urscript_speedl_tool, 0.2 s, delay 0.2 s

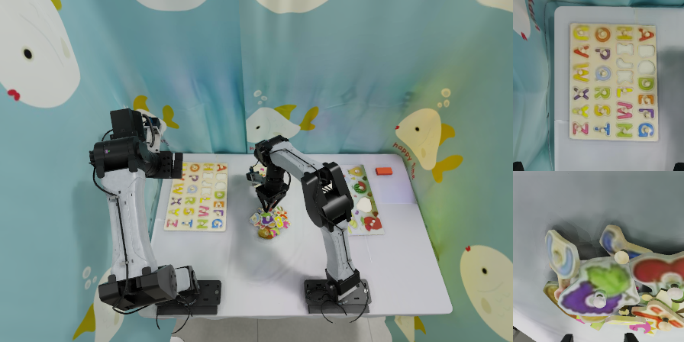R 42 862 381, -10 91 -41, 72 35 60, 32. L -258 619 391, -1 89 45, 100 2 -1, 95. Camera 930, 0 85 52, 100 0 0

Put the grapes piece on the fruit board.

speedl(in_tool([-0.012, 0.007, 0.086, 0.02, -0.02, 0.02]), a=5) # right
rq_move(186) # right
speedl(in_tool([0.000, 0.000, 0.000, 0.00, 0.00, 0.00]), a=5) # left
rq_move(0) # left
